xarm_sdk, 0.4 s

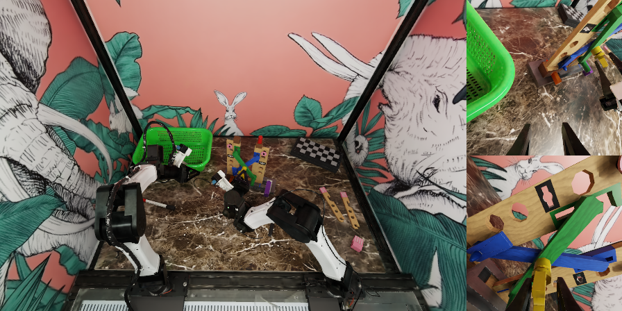R 391 11 138, 96 -27 0, -11 -39 92, 26. L 398 216 142, 38 -76 -53, -63 -63 45, 32. Camera -122 54 879, 64 0 -77, 1 -100 1
right.set_servo_cartesian([391.5, 11.3, 137.9, 90.1, -23.7, 74.1])
right.set_gripper_position(233)
left.set_servo_cartesian([398.4, 216.1, 142.2, 139.9, -45.7, -13.9])
left.set_gripper_position(290)

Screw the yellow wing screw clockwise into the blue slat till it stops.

right.set_servo_cartesian([391.3, 11.4, 137.9, 90.1, -23.7, 74.1])
right.set_gripper_position(23)
left.set_servo_cartesian([398.5, 216.3, 142.4, 139.9, -45.9, -13.9])
left.set_gripper_position(292)
